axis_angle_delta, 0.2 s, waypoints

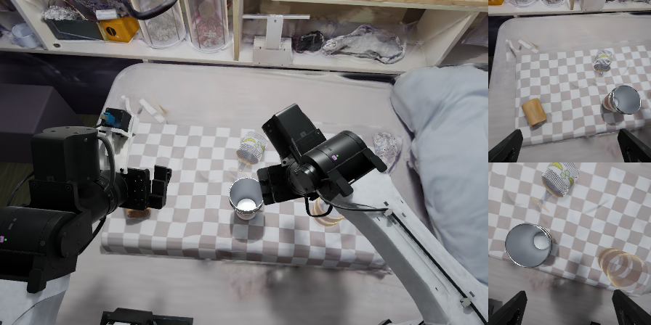R 299 -48 234, 29 9 -95, 29 -96 0, 87. L 273 223 316, 66 -12 -74, -13 -99 5, 94. Camera 52 27 816, 44 3 -90, 6 -100 0

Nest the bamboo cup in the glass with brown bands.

right position: 0.5 7.1 -1.9; rotation: -0.13 -0.93 -0.35 5.3; gripper: 8.6
left position: -2.0 5.5 2.6; rotation: -0.25 0.33 0.91 8.7; gripper: 9.5
